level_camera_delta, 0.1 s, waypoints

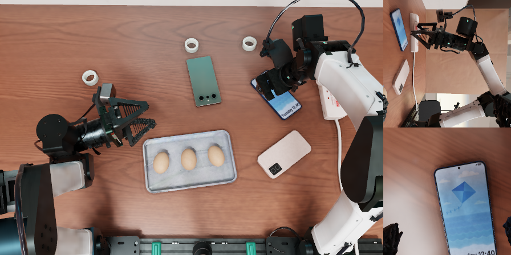R 234 700 372, -16 95 27, 87 0 50, 95. L -95 600 232, 94 1 35, 0 -100 2, 95. Camera 785, 1 95 32, 100 -1 0

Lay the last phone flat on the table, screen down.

R526491485502491502501 L501500500500500500501
